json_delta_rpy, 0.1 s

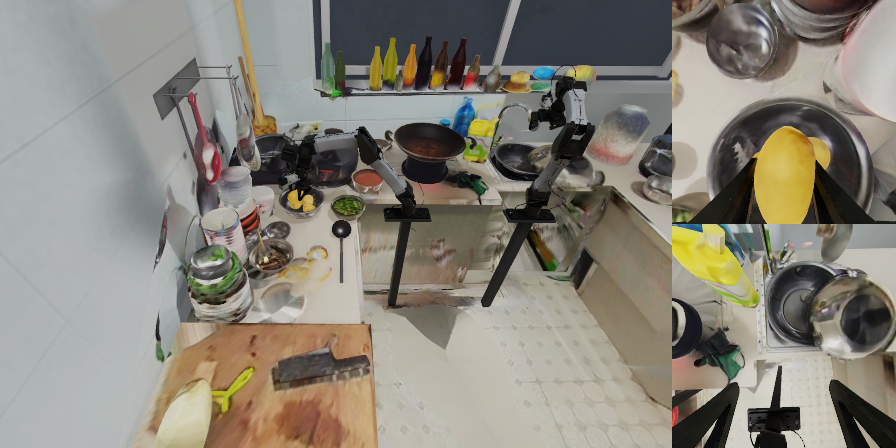R 268 -328 309, 45 -1 -89, -2 -100 0, 92. L 8 784 105, -29 26 -92, 71 70 -2, 52. Camera -1185 580 1019, 74 2 -67, 2 -100 -1

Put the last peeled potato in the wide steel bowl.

{"left": {"position": {"x": 1.0, "y": -0.3, "z": -13.1}, "rotation": {"roll": -1.3, "pitch": -1.5, "yaw": 0.4}, "grip": 0.13}}
